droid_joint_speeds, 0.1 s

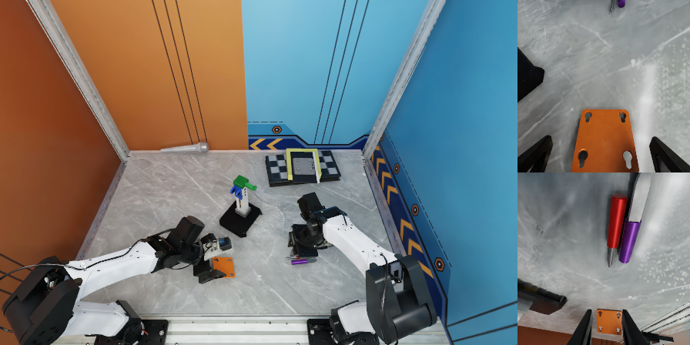R joints 18 80 49 -49 -19 101, 225 -174 84, 6 36 -93, -98 -14 -11, 26. L joints -39 78 35 -15 23 32, 193 60 70, 12 -62 -78, -98 -20 0, 91. Camera -126 -66 896, 64 0 -77, 0 -100 0

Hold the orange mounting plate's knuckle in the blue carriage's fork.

[-0.02, 0.03, -0.08, 0.05, -0.01, 0.08, 0.72, 0.00, 0.00, 0.00, 0.00, 0.00, 0.00, 0.01]
